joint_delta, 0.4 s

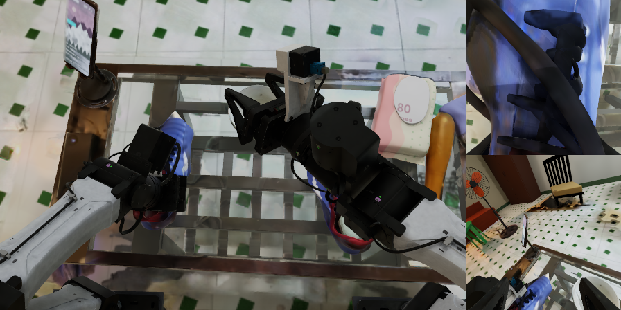R joints 45 71 52 8 5 23, 310 9 308, 75 63 -20, 54 -76 -37, 74. L joints -24 77 38 -40 -2 -23, 222 186 46, 21 -5 -98, -4 -100 4, 75. Camera 0 0 869, 35 6 -94, 2 -100 -5

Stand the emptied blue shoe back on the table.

R500500500500500500501 L499502493467486496460
